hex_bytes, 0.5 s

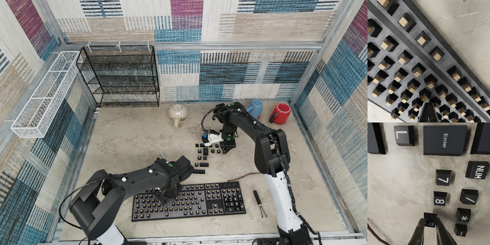R 181 870 528, -2 99 -17, 5 17 98, 15. L -72 870 297, -1 100 -3, 66 3 75, 0. Camera 899, -1 78 63, 100 2 0

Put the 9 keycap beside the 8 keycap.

8018008097EF818813FFF80080080D800800800FFF
